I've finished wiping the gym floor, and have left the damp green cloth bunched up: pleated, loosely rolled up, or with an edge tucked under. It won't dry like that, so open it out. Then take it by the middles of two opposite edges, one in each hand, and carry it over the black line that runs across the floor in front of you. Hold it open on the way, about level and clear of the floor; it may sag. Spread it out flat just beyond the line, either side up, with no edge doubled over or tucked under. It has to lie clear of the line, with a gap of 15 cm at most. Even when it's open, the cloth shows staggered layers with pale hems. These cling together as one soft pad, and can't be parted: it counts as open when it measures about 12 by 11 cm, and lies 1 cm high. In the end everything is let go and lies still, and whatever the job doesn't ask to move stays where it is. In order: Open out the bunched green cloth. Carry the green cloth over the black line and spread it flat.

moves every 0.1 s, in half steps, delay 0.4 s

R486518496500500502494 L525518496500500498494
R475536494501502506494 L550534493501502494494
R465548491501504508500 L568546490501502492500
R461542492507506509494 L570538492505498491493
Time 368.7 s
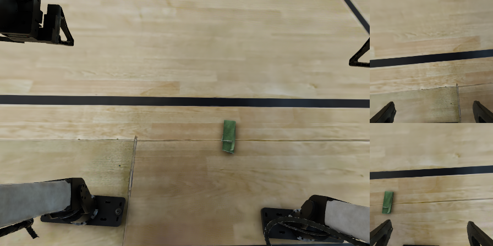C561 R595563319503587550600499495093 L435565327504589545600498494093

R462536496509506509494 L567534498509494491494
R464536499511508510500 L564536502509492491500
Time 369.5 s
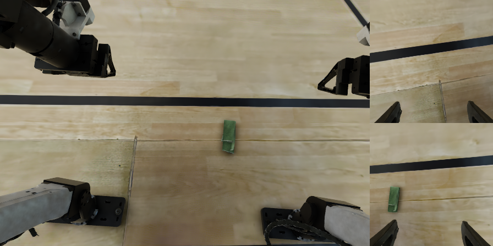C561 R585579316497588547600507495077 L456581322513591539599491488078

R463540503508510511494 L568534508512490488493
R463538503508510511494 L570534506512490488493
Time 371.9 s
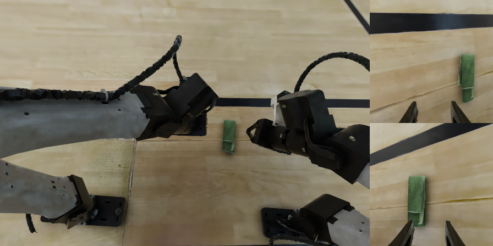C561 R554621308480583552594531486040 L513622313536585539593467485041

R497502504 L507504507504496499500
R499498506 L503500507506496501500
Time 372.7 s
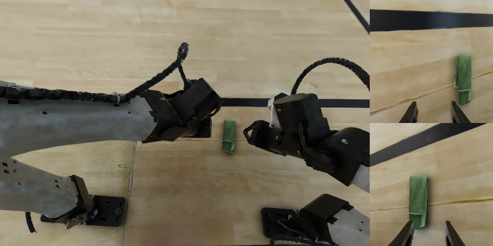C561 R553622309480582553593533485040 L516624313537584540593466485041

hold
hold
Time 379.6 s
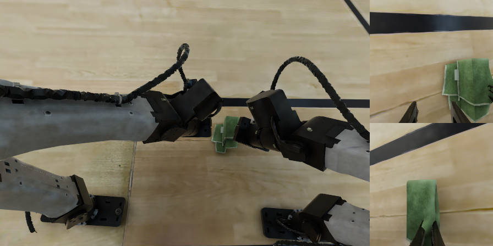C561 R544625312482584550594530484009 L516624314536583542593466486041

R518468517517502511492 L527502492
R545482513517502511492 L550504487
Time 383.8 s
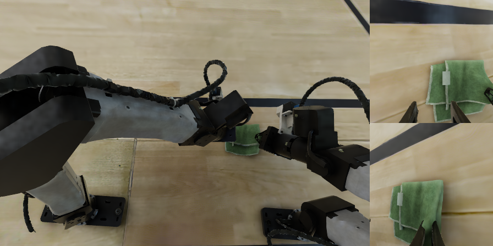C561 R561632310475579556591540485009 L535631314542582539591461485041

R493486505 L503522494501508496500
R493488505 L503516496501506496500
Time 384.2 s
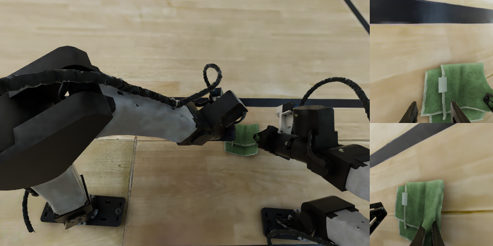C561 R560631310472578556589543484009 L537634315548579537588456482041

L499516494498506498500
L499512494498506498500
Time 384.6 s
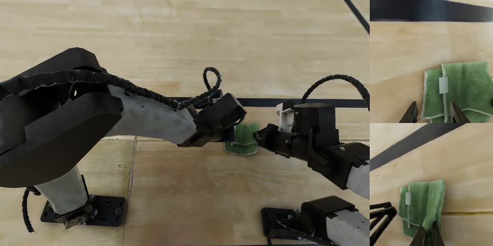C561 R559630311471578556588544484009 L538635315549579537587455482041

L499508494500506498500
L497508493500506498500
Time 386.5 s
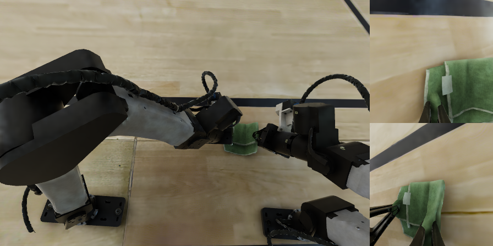C561 R559630311471578556588544484009 L537637315551578536586454479009

L500504500
L500504500
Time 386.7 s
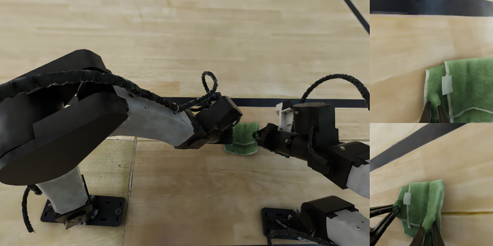C561 R559629311471578556588544484009 L537637315551578535586453479009

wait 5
R500506498 L500472502504498517492
R500510498 L500444500509498532492
R496496499 L504430499508498527492
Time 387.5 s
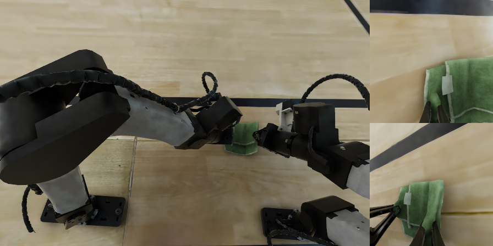C561 R559629311471578556588544484009 L537638315551578535586454479009

R490480499 L503432496507500519492
R490436497 L486416498504498513492
R496396499 L482384499503498509492
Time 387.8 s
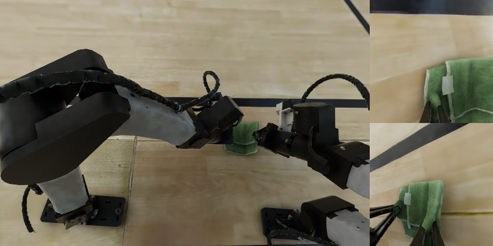C561 R559629311471577556588544484009 L538637315548580536588457479009

R503416496 L490390501
R506460489 L492414497
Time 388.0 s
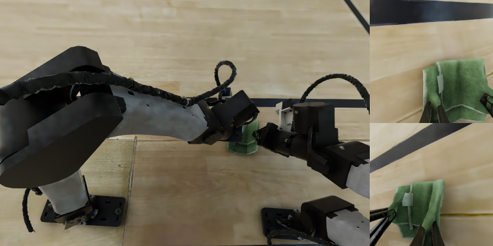C561 R559629312471577556588544485009 L541631314544582537590462478009

R509508481490502497492 L485464490
R509516483490502497492 L483490489495504503492
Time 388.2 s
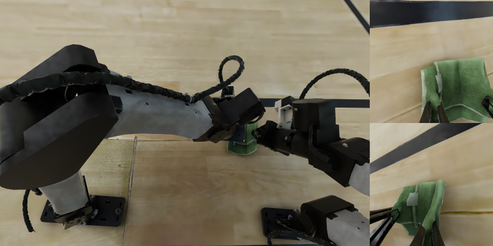C561 R557624312470577556588545486009 L540629314539584537592467479009

R506510489494502497492 L493484493
R505508493 L499482494
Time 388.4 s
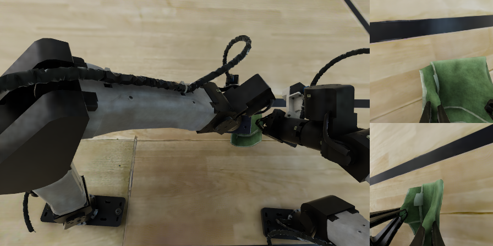C561 R556615314469575559588546487009 L541619316540582540592466479009

R505506495 L501480494
R503504496 L503480496501504494492
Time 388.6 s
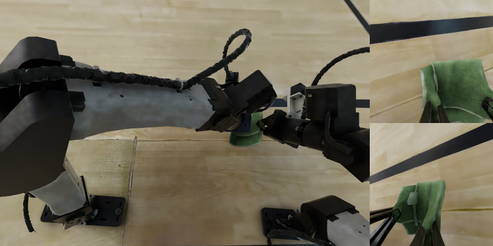C561 R557615313470576557588546486009 L540618315538584540592468479009

L502482498
L502492498
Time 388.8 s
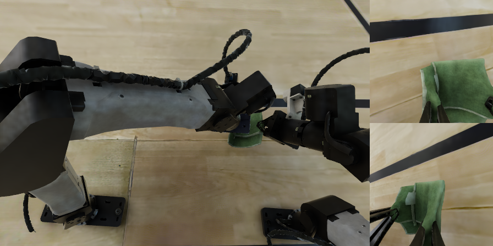C561 R557615312470577557588545485009 L539619315537584539593469479009

hold
L500506500
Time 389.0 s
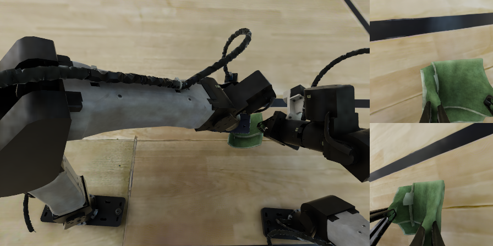C561 R557616312471578556588544485009 L539618314538584538592468479009

L500504500
L500504500
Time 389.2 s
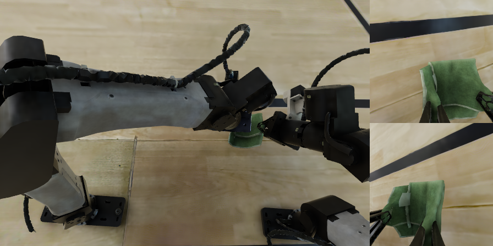C561 R557616312471578556588544485009 L539616314540583538592466478009

L500506502
L500504502
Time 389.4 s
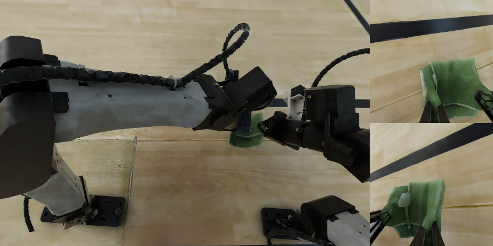C561 R558616311471577556588544485009 L539616314540583538591466478009

hold
hold
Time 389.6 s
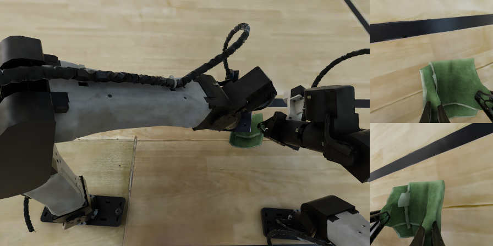C561 R558616311471578556588544484009 L539616314540583538591466477009

hold
hold
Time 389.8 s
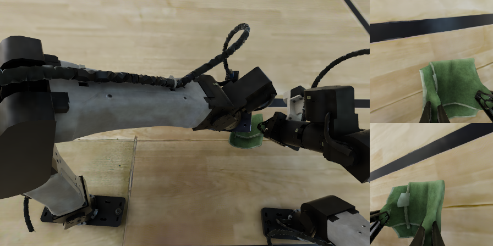C561 R558616311471578556588544484009 L539616314540583538591466477009

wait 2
R499498532 L500502530
R499498561 L499502561
R499494589 L501502587
R497486576 L510498568
R491480575508494503492 L514492569
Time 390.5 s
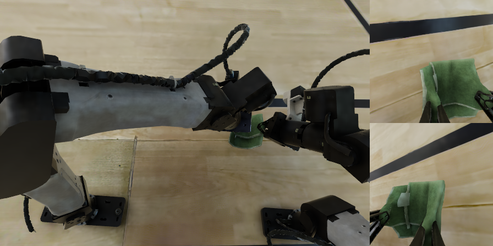C561 R558616311471578556588544484009 L539616314540583538591466477009

R490474579509492505492 L514490569
R492482596506492503492 L515490587
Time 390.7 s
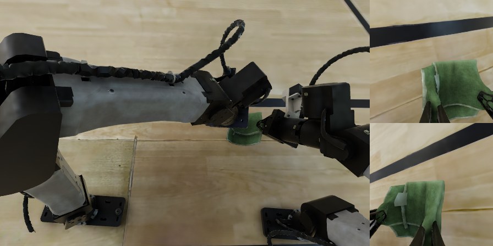C561 R558618315473579555588543482009 L538617319539584538592466479009

R493484574506494503492 L508496568
R489484571506492503492 L507498564
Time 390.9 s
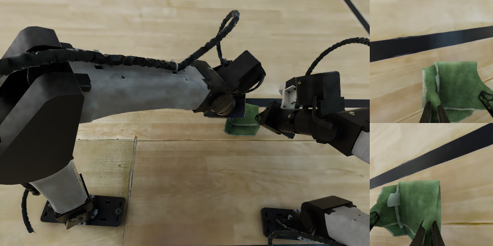C561 R559619321474580554589542480009 L538618325539584538592467480009

R491486575504492503492 L509498564
R492490592502494502492 L510496584
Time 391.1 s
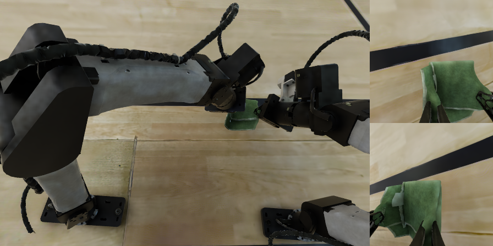C561 R559618327474579555588543481009 L539617331540583538592466479009

R493490572504494503492 L504500565
R494490568504494503492 L501504561
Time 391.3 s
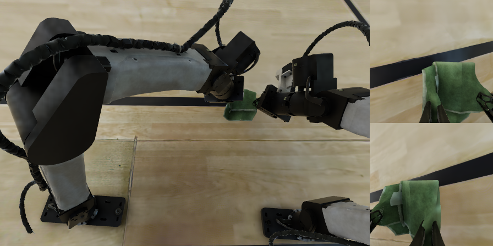C561 R558618333474579555588543481009 L538617337540583539592465479009

R495492572502492502492 L505502561
R495494590500494502492 L508500582
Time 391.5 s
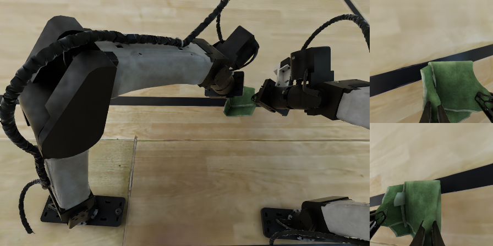C561 R558618339473579555588543481009 L539616342541583539591465479009

R498498566500494502492 L503502563
R497500562500494502492 L499506559
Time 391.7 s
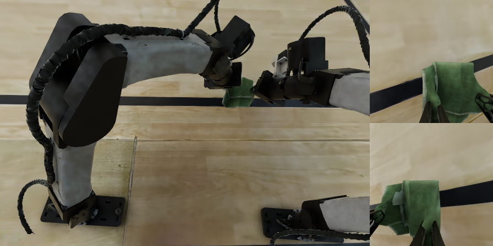C561 R558617345473578556588543481009 L539617349540583539591465479009

R497502564498494502492 L503506559497504504492
R496502584498494502492 L509502578
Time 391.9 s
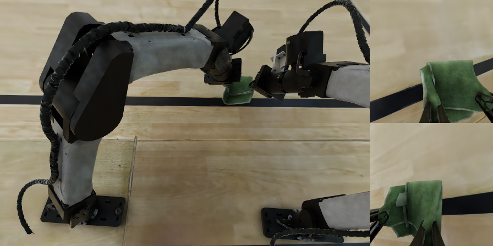C561 R558617351473578557588544482009 L539616354541583539591465479009

R499504563496494501492 L501508559
R500512557496494501492 L498520556495502505492
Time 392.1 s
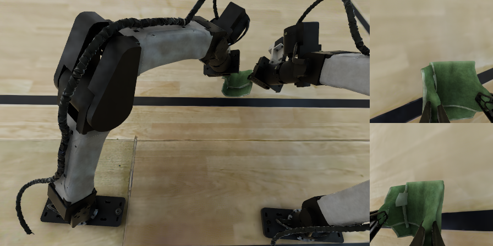C561 R558616357473577557588544482009 L539616360541582539591465479009

R499522559494494501492 L500528557493504505492
R498526570494494501492 L506528566495504503492
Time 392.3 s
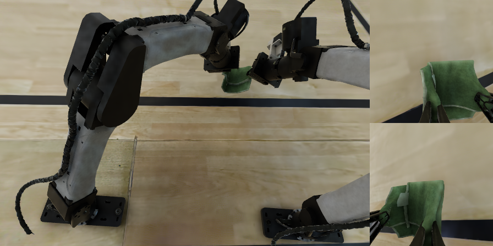C561 R558616363473577558588544483009 L540616366541582540591465478009

R499544548494494501492 L497548544495502503492
R499554518494494501492 L491558517493502505492
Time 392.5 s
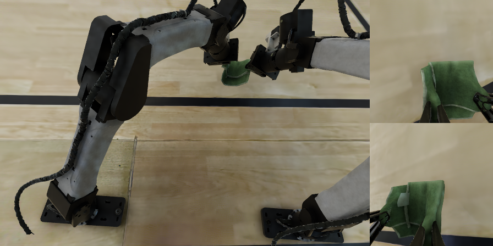C561 R558616369473576558588544483009 L539616372541582540591465479009

R500556500494494501492 L496558497493502505492
R500554500496496501492 L504552499
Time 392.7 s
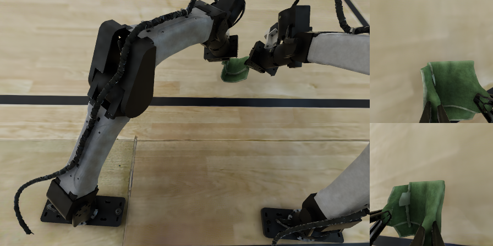C561 R558617375473576559588544484009 L541616378541582540591465478009

R502544502 L508546499
R502540502 L508544501
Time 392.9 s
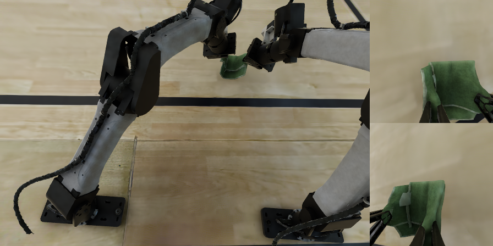C561 R558619379473577558588544483009 L540620382541582540591465479009

R504534503 L506540501
R504536503 L506538501
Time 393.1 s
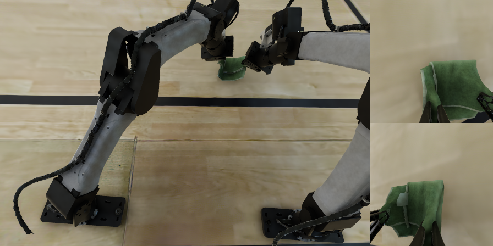C561 R557622379472577557588544483009 L539622382540583539592466479009

R504538503 L504538501
R506538503 L504534503
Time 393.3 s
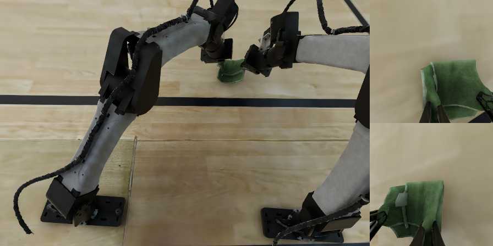C561 R557625379472578557588544483009 L538624382539584538592467479009

R506536503 L504534503
R506530501 L504528501
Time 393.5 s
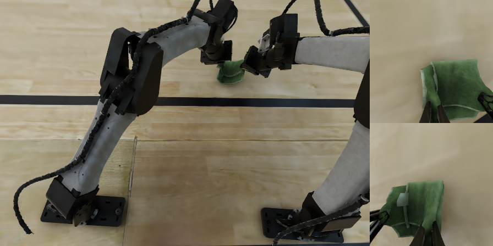C561 R557626379472578557588544483009 L538626382539584538592467479009

R504524501 L504524501
R504520501 L506522499
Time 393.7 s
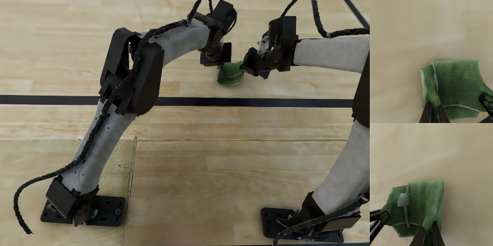C561 R557628379472578557588544483009 L538628382539584538592467479009

R504520501 L506518501
R504520501 L504518499
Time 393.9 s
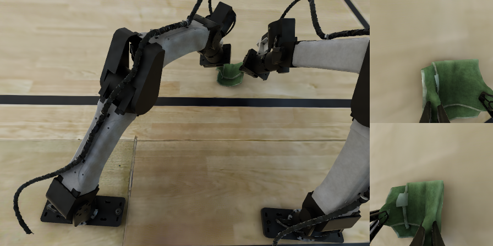C561 R558629379472578557588544483009 L538629382539584539592467479009

R502518498 L504518499
R500510498 L504518499
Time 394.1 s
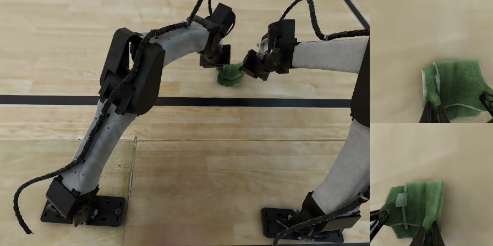C561 R558629379472577557588544483009 L538630382539583539592467479009

L502514498
L502508500
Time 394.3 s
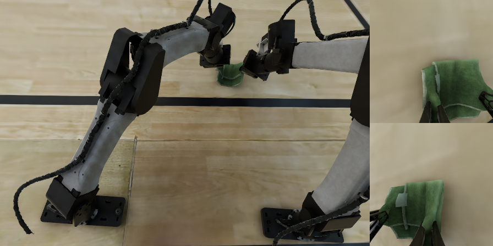C561 R558630379472577557588544484009 L538630382539583539592466479009

hold
hold
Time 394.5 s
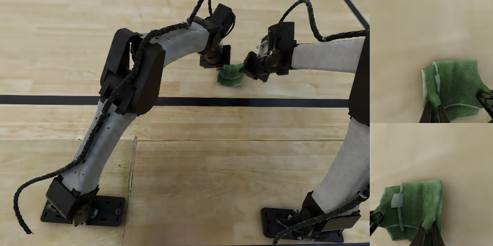C561 R559632379472578556588544483009 L539631382540583538592466478009

hold
hold
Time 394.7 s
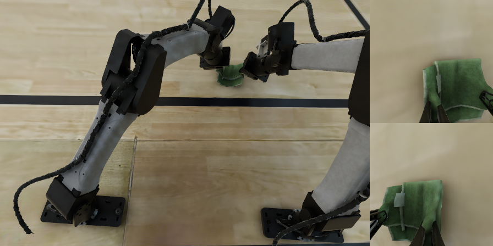C561 R558632379471578556588544484009 L538632382539584538592466479009

hold
R498500500500500500526 L502498498500500498526
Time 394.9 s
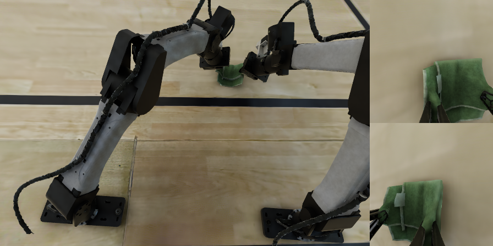C561 R558632379471578556588544484009 L538632382539584538592467479009

R498500500500500500526 L502498498500500498526
R500500500500500500520 L500498498500500498521
hold
L499500496
